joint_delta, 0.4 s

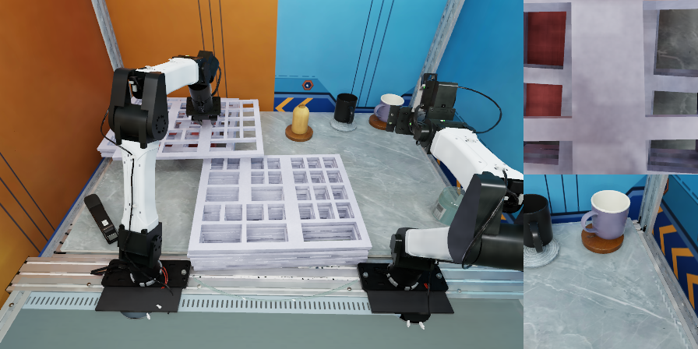R joints -8 55 43 -12 6 0, 334 -369 242, 89 -23 -39, -23 -97 4, 93. L joints -13 114 101 -53 -7 -16, 470 216 135, 42 4 -91, 7 -100 -1, 32. Camera -385 33 676, 74 0 -67, 1 -100 1

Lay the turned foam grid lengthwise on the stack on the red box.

L582619669478555619468
